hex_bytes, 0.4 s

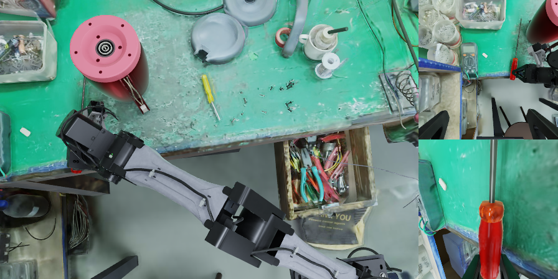R -296 769 117, -64 77 4, 77 64 2, 23. L -407 481 45, -8 87 48, 99 2 12, 92. Camera 801, 0 98 20, 100 0 0

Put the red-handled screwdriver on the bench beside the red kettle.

87E7F988C7FB86A880FFF800800800800800800000
